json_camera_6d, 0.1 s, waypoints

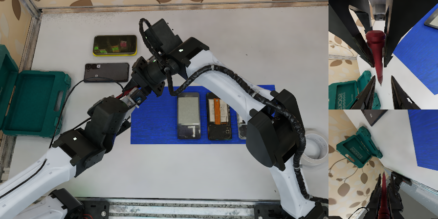R -100 -53 757, -76 41 50, 63 67 39, 14. L -140 -19 777, 2 -51 86, 62 68 39, 35. Camera 847, -6 -37 -93
{"right": {"position": [-0.100, -0.053, 0.757], "rotation": [0.176, -0.613, 0.770, 0.626, 0.673, 0.393], "gripper": 0.014}, "left": {"position": [-0.140, -0.019, 0.777], "rotation": [0.784, -0.524, -0.332, 0.620, 0.681, 0.390], "gripper": 0.035}}

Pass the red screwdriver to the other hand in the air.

{"right": {"position": [-0.102, -0.050, 0.763], "rotation": [0.173, -0.616, 0.769, 0.629, 0.670, 0.395], "gripper": 0.000}, "left": {"position": [-0.150, -0.005, 0.772], "rotation": [0.775, -0.534, -0.338, 0.632, 0.671, 0.387], "gripper": 0.035}}
